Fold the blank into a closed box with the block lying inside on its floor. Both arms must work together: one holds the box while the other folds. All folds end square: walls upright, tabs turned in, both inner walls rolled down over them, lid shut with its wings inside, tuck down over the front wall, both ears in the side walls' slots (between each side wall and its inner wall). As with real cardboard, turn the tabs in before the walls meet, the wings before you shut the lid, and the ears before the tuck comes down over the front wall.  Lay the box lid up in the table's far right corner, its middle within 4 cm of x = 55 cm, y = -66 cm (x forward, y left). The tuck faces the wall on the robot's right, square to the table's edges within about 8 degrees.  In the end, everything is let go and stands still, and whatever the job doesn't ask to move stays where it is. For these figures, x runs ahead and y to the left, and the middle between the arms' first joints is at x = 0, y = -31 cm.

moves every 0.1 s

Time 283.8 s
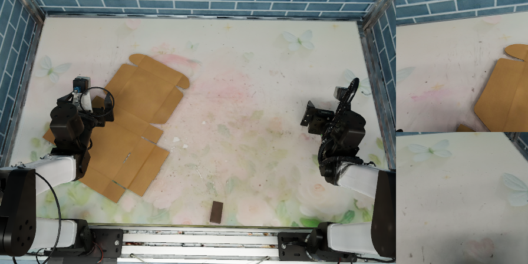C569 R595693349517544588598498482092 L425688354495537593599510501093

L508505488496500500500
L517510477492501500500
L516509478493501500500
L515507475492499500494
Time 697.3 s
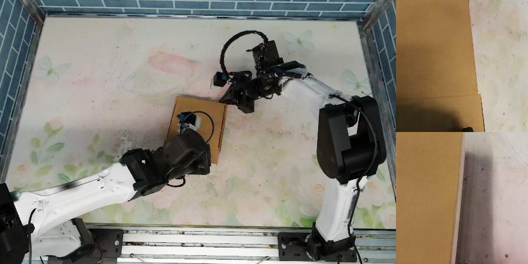C569 R518700354432573504508502600000 L509687308554575538583446490000

L513518498500502497500
L513512499500502497500
L510509497500502496500
L507508495500502496500
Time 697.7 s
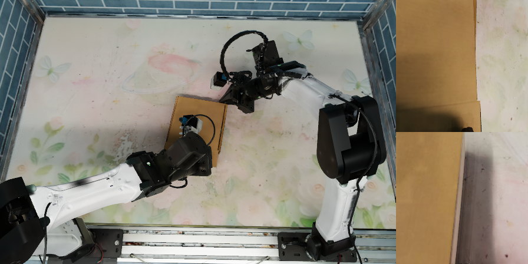C569 R518700354432573504508502600000 L510691309554575538583445490000

L505509494499502497500
L505509494
L505509494
L504510493
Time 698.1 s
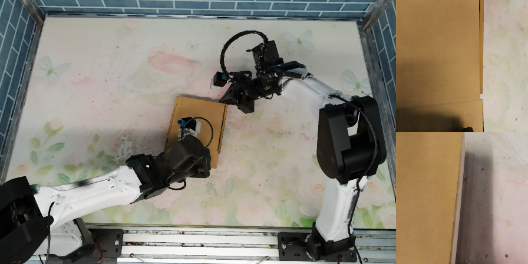C569 R518700354432573504508502600000 L510693308555574539583445490000

L504510493
L505507493
L506504494
L507502495
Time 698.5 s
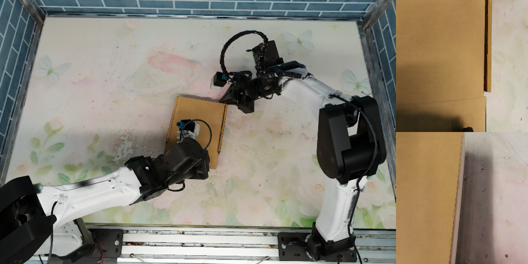C569 R518700354432573504508502600000 L509695308555574539583445490000

L507502495
L506502494
L505502495
L504501496
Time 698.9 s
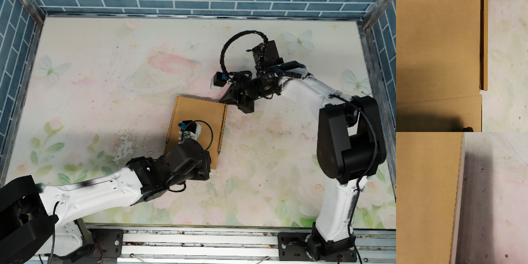C569 R518700354432573504508502600000 L510696307556574538582444489000

L502501497
L501501498
hold
hold
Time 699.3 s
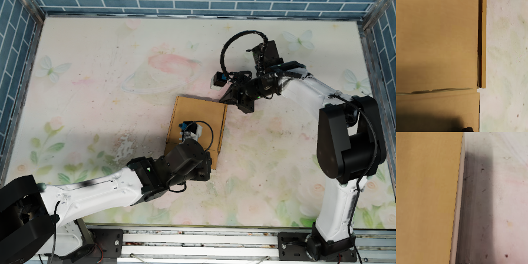C569 R518700354432573504508502600000 L511696306556574537582443489000

hold
hold
L501504500
L502507501
L502511502
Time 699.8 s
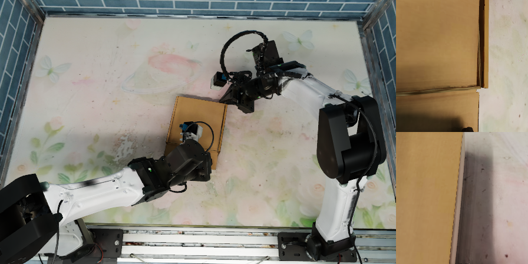C569 R518700354432573504508502600000 L511697306556574536582443489000

L502512503
L502511505
L502511507
L502509509
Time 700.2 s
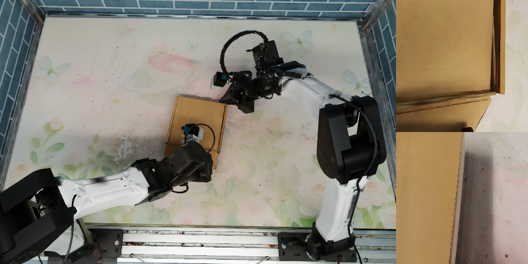C569 R518700354432573504508502600000 L512702306556575536582444489000

L502508510
L500505510
L499504512
L498503513
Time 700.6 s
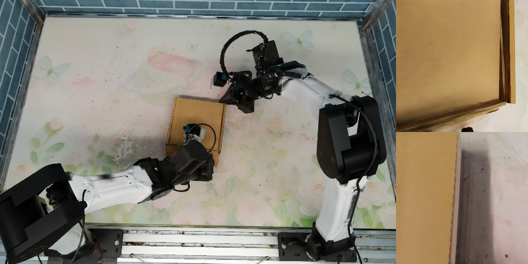C569 R518700354432573504508502600000 L513704307557574535581442490000

L498504514
L498503514
L497502515
L497500514503499501500
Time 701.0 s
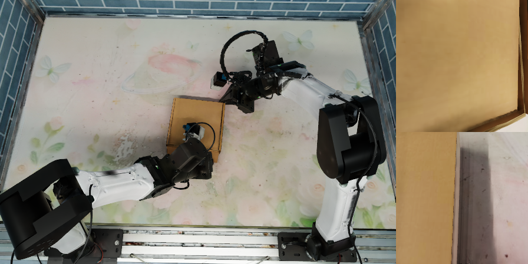C569 R518700354432573504508502600000 L512706309557575534581443490000

L498497513503499500500
L499496512503499500500
L498496512503499500500
L498496511503499500500
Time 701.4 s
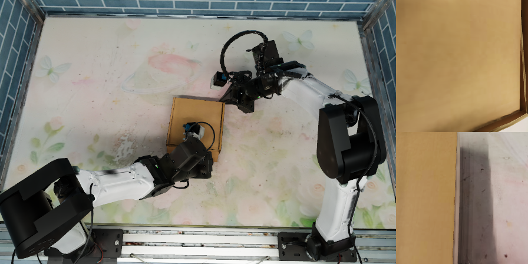C569 R518700354432573504508502600000 L512706309557575533581443490000

L499496511504499501500
L499497511503499501500
L499497509503498501500
L499497507
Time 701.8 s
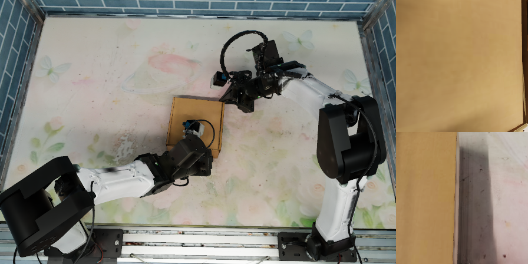C569 R518700354432573504508501600000 L512706311557575535582443489000

L500497504
L501497501
L502498500
L502499498
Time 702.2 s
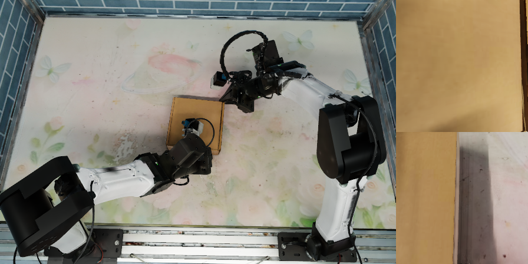C569 R518700354432573504508501600000 L512706313556574537582444489000

L502499497
L501499498
L501499498
L501499498
L501500498
L501500498
L501500498
L501500500
L501499502
L501500502
hold
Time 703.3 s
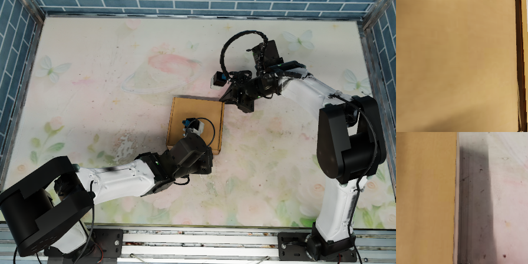C569 R518700354432573504508501600000 L512705313556574537582444489000

hold
hold
hold
hold
hold
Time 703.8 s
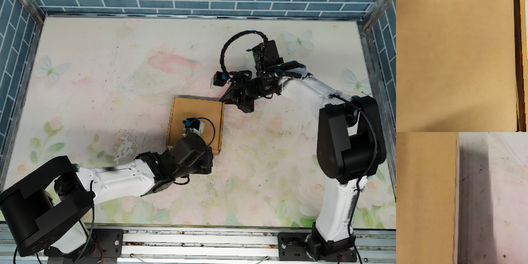C569 R518700354432573504508501600000 L512705313556574536582443489000

hold
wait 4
L499499503501498500500
L499498505503496499500
L499498506504495499500
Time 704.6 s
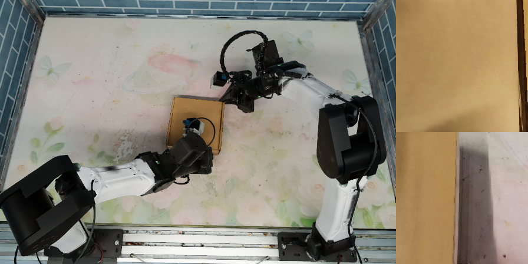C569 R518700354432573505508501600000 L512706313556574536582444489000

L499498507505493499500
L499498506505492499500
L499497506506490499500
R501500498 L499498504505492499500
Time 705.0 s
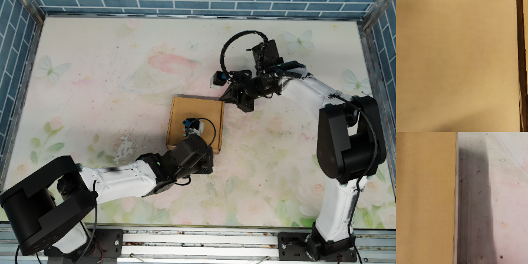C569 R518700355432573505508500600000 L512706314554574540583445490000

R501500498 L499498502504493498500
R502500503 L497496493503495498500
R503499509 L494494485503495498500
R514495510499500501500 L490492479503498499514
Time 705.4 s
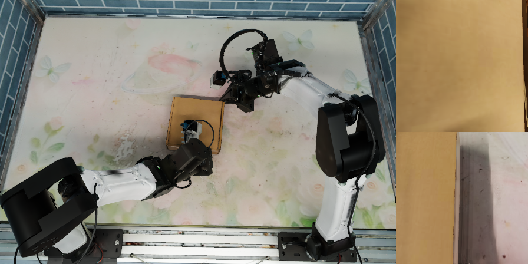C569 R518700354432574503507503600000 L511706313552573544583445493001

R523491509501501503500 L486489475502500499506
R529487503503502504500 L476489476503507500506
R529485499504502505500 L464493478504512503500
R519484496505500504500 L469498481503513504500
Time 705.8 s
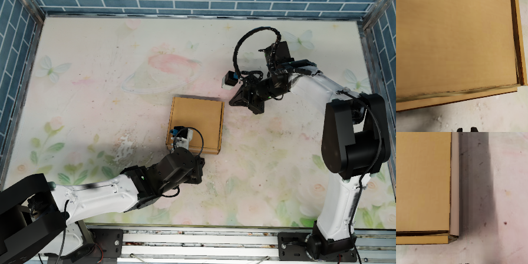C569 R527702353432573501511509599000 L504702308555570546582445486006

R509478493508499504500 L467500483504515505507
R503477489509499503500 L465503481503519506507
R502479486509499503500 L459505478503520507505
R499481489509499503500 L458504478504522507508
